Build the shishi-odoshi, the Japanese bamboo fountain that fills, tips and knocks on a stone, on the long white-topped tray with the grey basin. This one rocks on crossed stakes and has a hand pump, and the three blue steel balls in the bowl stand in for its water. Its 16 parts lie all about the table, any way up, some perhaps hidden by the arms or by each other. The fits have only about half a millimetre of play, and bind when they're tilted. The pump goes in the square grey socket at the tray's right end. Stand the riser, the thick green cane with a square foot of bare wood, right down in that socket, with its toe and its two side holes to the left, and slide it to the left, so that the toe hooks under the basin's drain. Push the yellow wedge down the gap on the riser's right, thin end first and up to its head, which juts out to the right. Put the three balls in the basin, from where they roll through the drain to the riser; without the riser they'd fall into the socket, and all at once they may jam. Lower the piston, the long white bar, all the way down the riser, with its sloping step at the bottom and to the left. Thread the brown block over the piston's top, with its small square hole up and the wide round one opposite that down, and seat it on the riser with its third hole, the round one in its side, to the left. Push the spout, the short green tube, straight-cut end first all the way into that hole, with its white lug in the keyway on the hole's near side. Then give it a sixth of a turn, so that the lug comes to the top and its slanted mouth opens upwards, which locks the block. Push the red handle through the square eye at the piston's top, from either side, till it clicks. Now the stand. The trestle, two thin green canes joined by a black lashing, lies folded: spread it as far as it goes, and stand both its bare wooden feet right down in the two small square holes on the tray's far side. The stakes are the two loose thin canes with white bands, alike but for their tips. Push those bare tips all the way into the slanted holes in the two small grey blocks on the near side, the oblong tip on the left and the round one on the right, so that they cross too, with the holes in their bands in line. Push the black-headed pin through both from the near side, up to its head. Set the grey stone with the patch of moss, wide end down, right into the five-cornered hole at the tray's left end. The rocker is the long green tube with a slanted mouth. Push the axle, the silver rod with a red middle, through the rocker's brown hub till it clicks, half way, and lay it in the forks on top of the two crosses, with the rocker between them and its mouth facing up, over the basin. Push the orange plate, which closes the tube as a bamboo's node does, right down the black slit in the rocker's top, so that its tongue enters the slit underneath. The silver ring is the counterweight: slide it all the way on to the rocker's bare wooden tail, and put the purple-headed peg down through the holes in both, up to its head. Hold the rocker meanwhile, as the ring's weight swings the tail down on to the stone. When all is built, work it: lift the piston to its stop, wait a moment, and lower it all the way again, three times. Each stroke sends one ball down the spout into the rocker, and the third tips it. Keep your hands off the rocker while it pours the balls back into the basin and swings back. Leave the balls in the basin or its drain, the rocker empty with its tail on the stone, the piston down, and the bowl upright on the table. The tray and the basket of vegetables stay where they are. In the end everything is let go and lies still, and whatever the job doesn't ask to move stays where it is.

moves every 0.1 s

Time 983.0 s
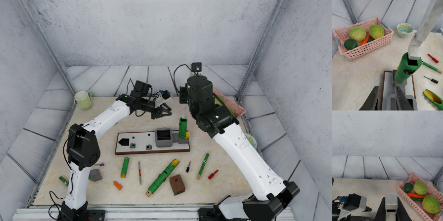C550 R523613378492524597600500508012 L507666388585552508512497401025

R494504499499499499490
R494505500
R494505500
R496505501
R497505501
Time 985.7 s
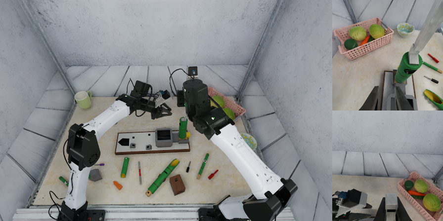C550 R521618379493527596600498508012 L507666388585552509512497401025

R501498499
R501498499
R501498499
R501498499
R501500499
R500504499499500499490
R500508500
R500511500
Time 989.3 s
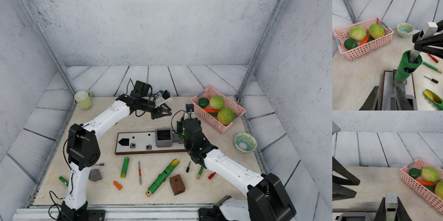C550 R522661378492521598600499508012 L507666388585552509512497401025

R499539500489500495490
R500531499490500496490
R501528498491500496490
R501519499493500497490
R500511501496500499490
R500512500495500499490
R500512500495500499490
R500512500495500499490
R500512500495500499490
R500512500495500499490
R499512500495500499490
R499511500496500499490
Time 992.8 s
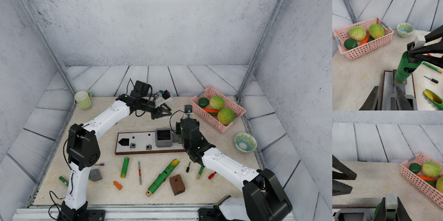C550 R522665379494526596600498507012 L507666388585552509512497401025

hold
hold
hold
hold
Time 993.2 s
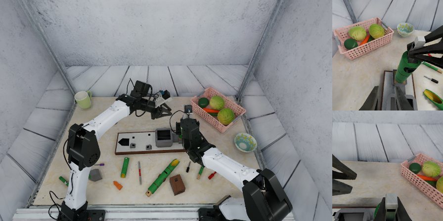C550 R522665379494526596600498507012 L507666388585552509512497401025

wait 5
R501499500501500500514
R501499500501500500514
R500499500501500501512
R498492503503499502500
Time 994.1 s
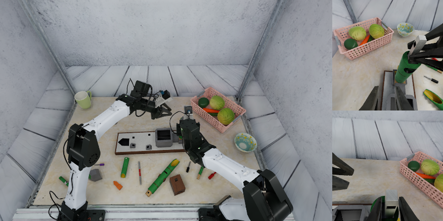C550 R523667378495528596600496507024 L507666388585552509512497401025

R498493502503499502500
R498494502503499502500
R497494502503499502500
R497494502502499502500
R497494502
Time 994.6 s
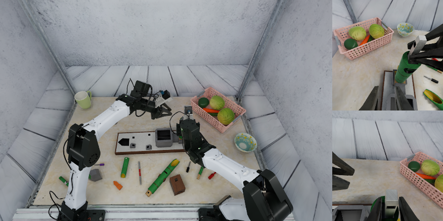C550 R523667378494527596600496507024 L507666388585552509512497401025

R498494502
R498495502
R498495502
R498495502
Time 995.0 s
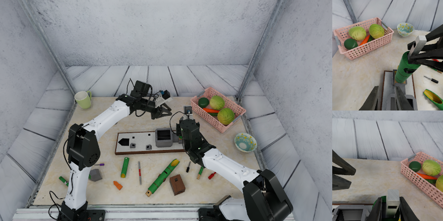C550 R522667378493527596600497508024 L507666388585552509512497401025

R499495502
R500495502
R500495501
R500495501
R500495501
R500495501
R500495501
R500492492
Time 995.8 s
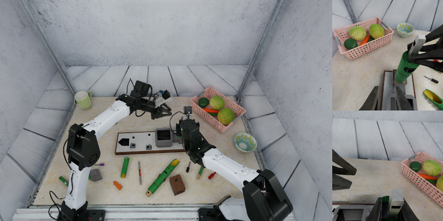C550 R522667378493527596600497508024 L507666388585552509512497401025

R501490483
R502490474500499499500
R504491467498498497500
R506501469494496491500
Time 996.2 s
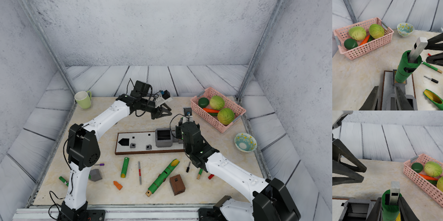C550 R520662371488526596599497513024 L507666388585552509512497401025

R507512473491493485500
R506521477488490480500
R504523478487487478500
R502522478487484478500
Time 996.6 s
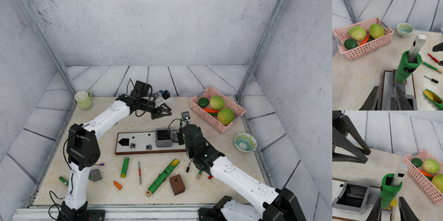C550 R521666365484538591596483523024 L507666388585552509512497401025

R501518478488483478500
R501514478489482479500
R501511479489481481500
R501509479489480482500
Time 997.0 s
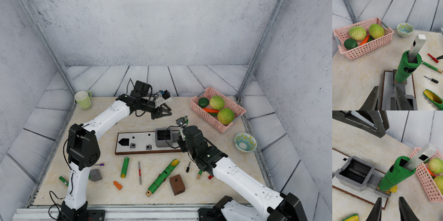C550 R521672359478553582585470543024 L507666388585552509512497401025

R501510479489480483500
R500511477489479483500
R500512476489478484500
R500512475489477485500
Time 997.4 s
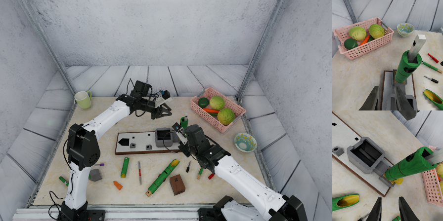C550 R521677354473566570569463562024 L507666388585552509512497401025

R500512475489477486500
R499513475488476487500
R499514474487475488500
R499516474487475489500
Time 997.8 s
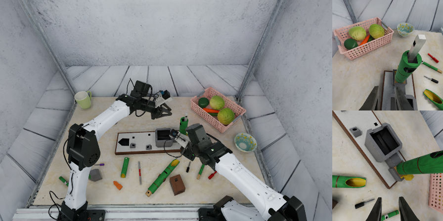C550 R521681348468577555550464579024 L507666388585552509512497401025

R498517472486474491500
R498518470486473493500
R498517470486473494500
R497516468486473497500
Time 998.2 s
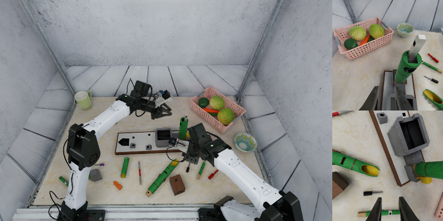C550 R521687342463586536527473592024 L507666388585552509512497401025

R497516467486472499500
R497516466486472501500
R496516465485472503500
R495517463485472506500
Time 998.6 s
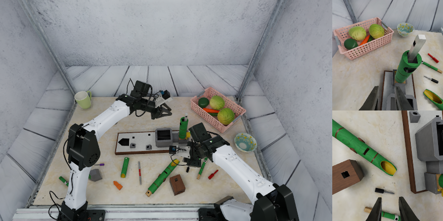C550 R520692335457589515503485599024 L507666388585552509512497401025

R496519461485473509500
R496520459485474512500
R496521457485476514500
R497515463487481511500
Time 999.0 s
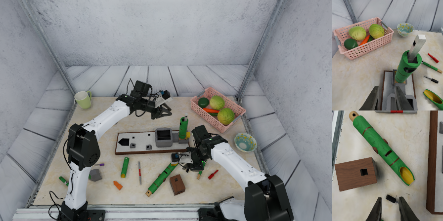C550 R519699329448585495482495598024 L507666388585552509512497401025

R496511466490484512500
R496508469491487512500
R498510469490488512500
R498509473491490511500
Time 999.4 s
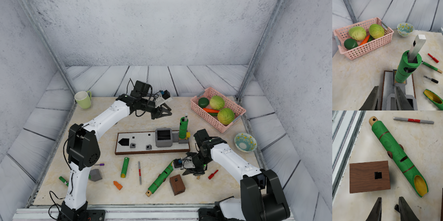C550 R519702324442580485471497596024 L507666388585552509512497401025

R498504477492493508500
R498503479493494508500
R498502480493495508500
R499505478492495508500
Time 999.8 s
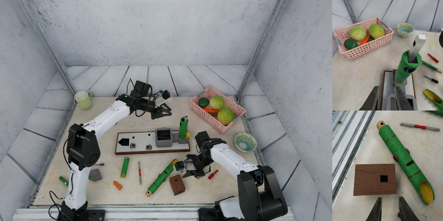C550 R518703322438576480466497594024 L507666388585552509512497401025

R499505477492495508500
R499504479493496507500
R499501482494497506500
R500499485494498504500
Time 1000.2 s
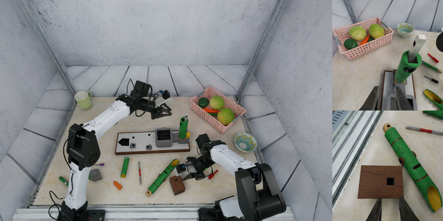C550 R518705319436573476462497593024 L507666388585552509512497401025

R500499486494499503500
R500499486493500502500
R500499486493500502500
R501499487494500502500
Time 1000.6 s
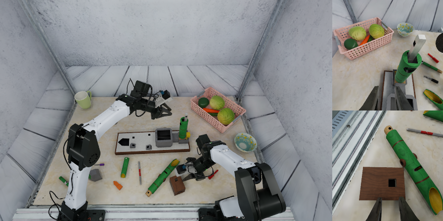C550 R517705318434571475462497592024 L507666388585552509512497401025

R501499490495500501500
R501499493496500500500
R501499496
R501499498
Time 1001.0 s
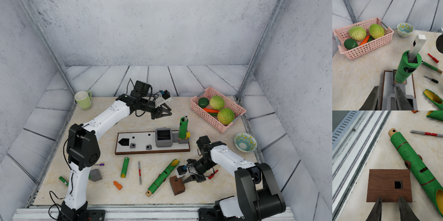C550 R518705315434570472462501592024 L507666388585552509512497401025

hold
hold
hold
hold
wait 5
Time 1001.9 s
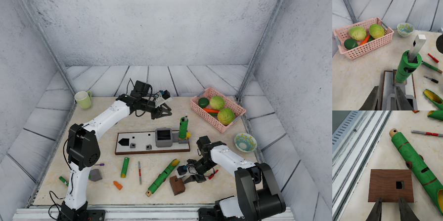C550 R518705315434569471462502592024 L507666388585552509512497401025

R497502501501500500540
R495505500501501500540
R494505499501501500540
R494506498500501500527
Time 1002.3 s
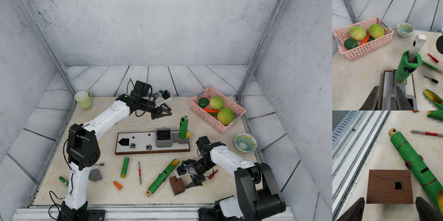C550 R517706315434570472462501593079 L507666388585552509512497401025

R496504499500501500518
R497503500500501501505
R494506498
R491509496
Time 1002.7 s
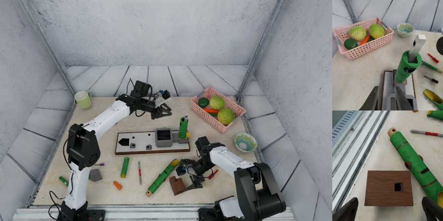C550 R516707315434570472462501593090 L507666388585552509512497401025

R488511495
R488511496
R488510499
R489509499
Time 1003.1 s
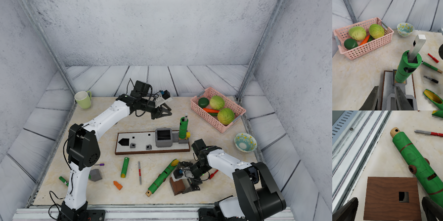C550 R514710313434570472461501592090 L507666388585552509512497401025

R491507500
R492508499
R492508499
R491509497
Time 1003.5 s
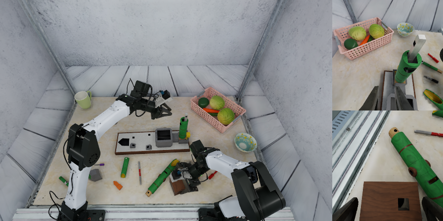C550 R512711313434570473462500592090 L507666388585552509512497401025

R492507498
R494505499
R496504500
R497503499
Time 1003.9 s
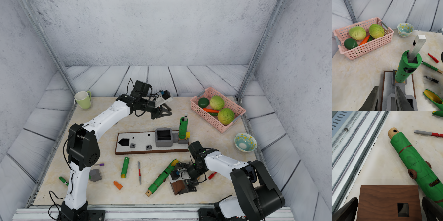C550 R511712313434570473462500593090 L507666388585552509512497401025

R498503498
R498502498
R499501499
hold
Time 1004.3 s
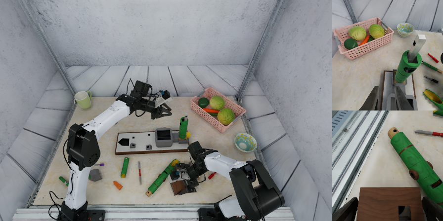C550 R510713313433569473463501593090 L507666388585552509512497401025

hold
hold
R500500499500500500460
R500500499500500500460
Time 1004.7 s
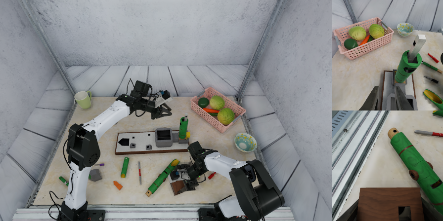C550 R510713313433569473463501593073 L507666388585552509512497401025

R500500500500500500460
R500500500500500499460
R500500500500500499460
R500500500500500500460
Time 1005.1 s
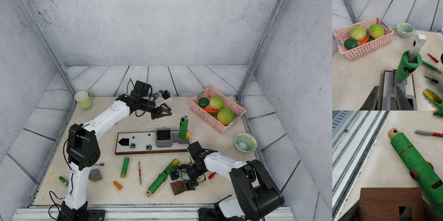C550 R510713313433569473463501593070 L507666388585552509512497401025

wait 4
R500491501 L487501495500497502500
R500481501500501499490 L473503490499494503500
R501472504500503497490 L461501486499491504500
R500466510501505496490 L457489489503490502500
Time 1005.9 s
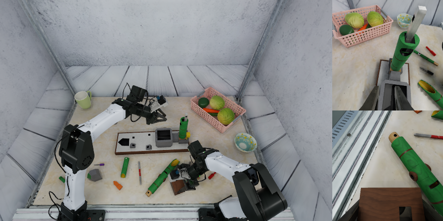C550 R510709313433569473464502593070 L498672383581557509517491402025

R501466513501506494490 L458482491505489501500
R504471514500509491490 L459485491505489501500
R506473515500511489490 L460491490503488502500
R507474517500513488490 L459495489502488503500
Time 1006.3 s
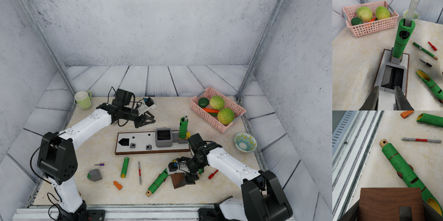C550 R510701317435572477471503596070 L486670379579559518527493404025

R506480514501510490490 L471495494502491502500
R506480516501511490490 L470494494502491502500
R506479517502513490490 L467496492502490502500
R506473522503515489490 L460499487500488503500
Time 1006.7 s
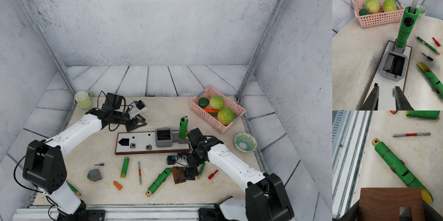C550 R511694321440578484483507598070 L473671375574562525537493407025

R505477519504512492490 L469496492501490503500
R506477520504513492490 L470494493502489503500
R507478520504514491490 L467499490500488503500
R506473523505516491490 L458504485498486504500
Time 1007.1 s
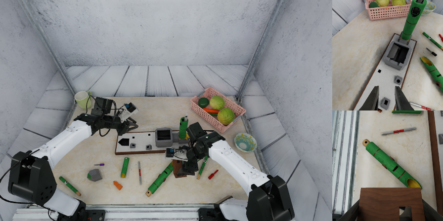C550 R512689326445583491496508600070 L462671371569564534547495412025

R504476520505513493490 L467500490499489503500
R505478520505514493490 L468499490499489503500
R507478521505515493490 L466502488498488503500
R506473525506517493490 L458506484497485504500
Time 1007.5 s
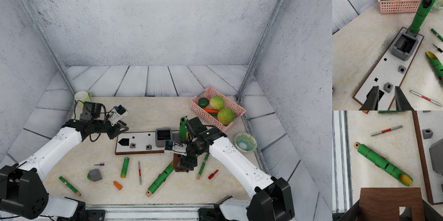C550 R513684329449586498507506600070 L453671369564566540556496417025

R505477522506514494490 L468503488497488503500
R505478522506514495490 L468502488497488503500
R506478523506516494490 L466504487497487503500
R506474526507518494490 L458508483496484504500
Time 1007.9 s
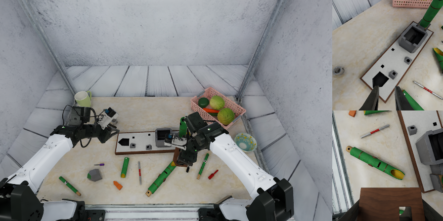C550 R514677334454588507522504597070 L440672365555568548568496427025

R504477523507514496490 L469505486497488503500
R505477524508515497490 L470504487497488503500
R506476524507517496490 L467506486496486503500
R505472527508519496490 L461508484495484504500
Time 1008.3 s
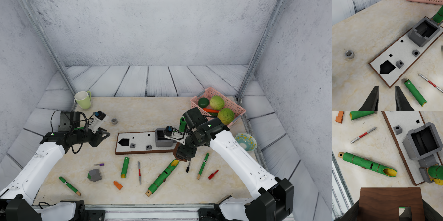C550 R515672338458590516536500593070 L429672361546571554578497437025

R505467531510521497490 L458507482495482504500
R507466531511523498490 L458507482495481503500
R507470528510521498490 L464508484495483503500
R507467531511523499490 L467508484495484503500
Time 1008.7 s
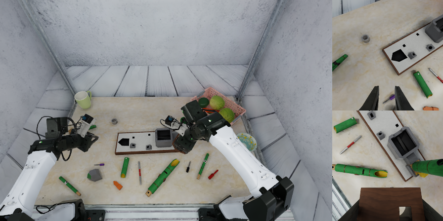C550 R515665344464589527552495585070 L416673356533573559588498453025

R508464534512525500490 L469507485495485502500
R508460537514528501490 L477507489496489502500
R509457538515529502490 L488505492497494501500
R509457537515530504490 L497504496497498500500
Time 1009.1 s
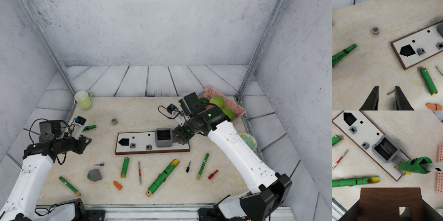C550 R516656352471587541570490570070 L410674354526575561592499462025

R510457537515531505490 L499504497
R510457537516531506490 L499503497
R510456537517530507490 L499502498
R511457537517530508490 L499502498
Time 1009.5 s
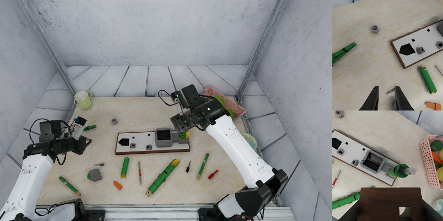C550 R517648359478582553585489552070 L410674353526576560593498462025

R511456537518530509490 L499501499
R510462539516530510490
R508468540515528511490
R507475534513522509490
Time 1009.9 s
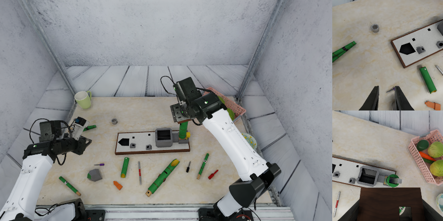C550 R517642368488576563596494527070 L409675353526576559593498463025

R507483530511518508490
R507486527511515508490
R507486528512513507490
R507487527511512506490
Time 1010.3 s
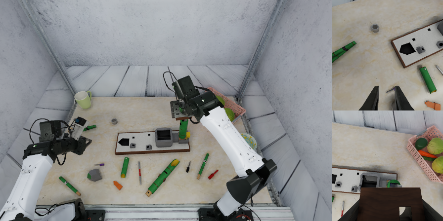C550 R517643372489575565599500517070 L409675353526576559593498463025

R506492523510510504490
R505494520509508502490
R506495518509507501490
R506493518510506501490
